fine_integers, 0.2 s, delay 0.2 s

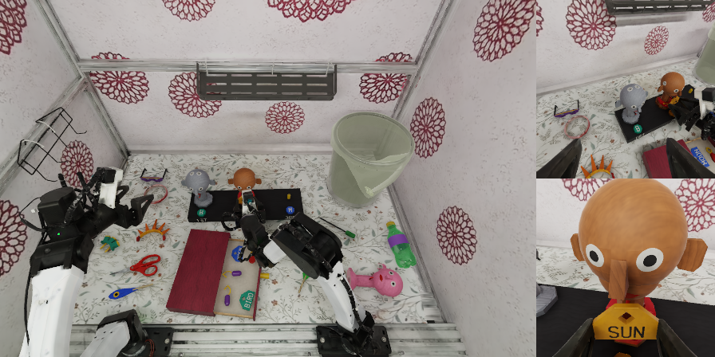R 425 9 86, 97 21 -13, 21 -98 -2, 55. L 297 284 305, 86 -37 -34, -39 -92 1, 77. Camera -134 -58 887, 64 -1 -77, -1 -100 1
42536,923,8650,-22420,-2206,-19644,5492,29693,28381,30489,23417,-4678,16426,7676

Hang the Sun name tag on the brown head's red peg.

42490,1177,8270,-22574,-2501,-19447,4350,29683,28355,30475,23424,-4687,16427,7702
